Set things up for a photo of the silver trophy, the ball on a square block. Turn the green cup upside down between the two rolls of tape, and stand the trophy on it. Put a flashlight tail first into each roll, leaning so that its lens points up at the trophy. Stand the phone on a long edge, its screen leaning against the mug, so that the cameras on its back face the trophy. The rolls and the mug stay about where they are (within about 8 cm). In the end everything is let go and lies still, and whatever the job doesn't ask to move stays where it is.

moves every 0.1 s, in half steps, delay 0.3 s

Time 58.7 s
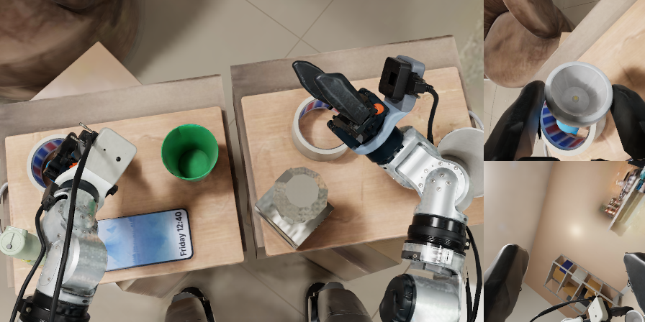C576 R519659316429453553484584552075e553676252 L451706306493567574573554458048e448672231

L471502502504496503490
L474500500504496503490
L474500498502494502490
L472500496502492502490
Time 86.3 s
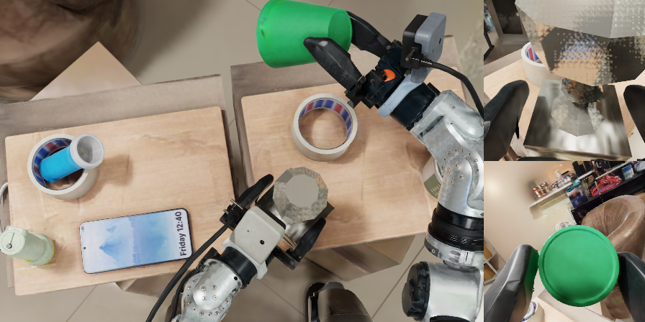C576 R523655327428489568557547568058e558672256 L520700288562522576578500437075e476692213

hold
L502498500500500500460
L502498500500500500460
L500500500500500500460
L500500500500500500460
L500500500500500500470
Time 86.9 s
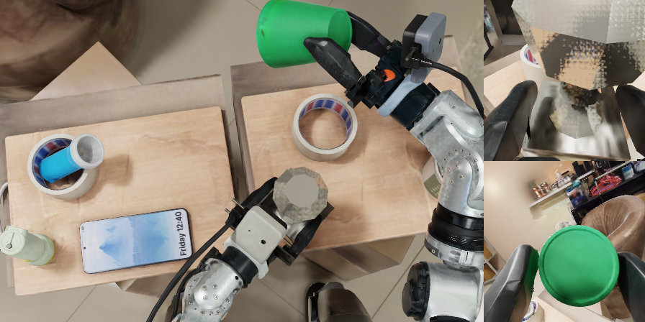C576 R523655327428489568557547568058e558672256 L521700288562522575577500436052e476692213

L500500500500500500470
L500500500500500500470
hold
hold
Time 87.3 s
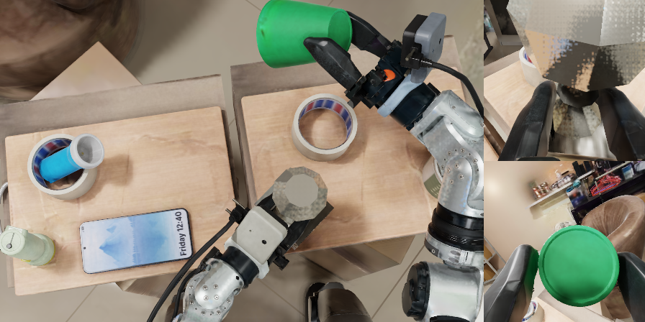C576 R523655327428489568557547568058e558672256 L521700288562522575577500436031e476692213

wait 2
L500472500
L500442500
L484424500
L471412504505500497490
L445442504
L429470503
L418486504
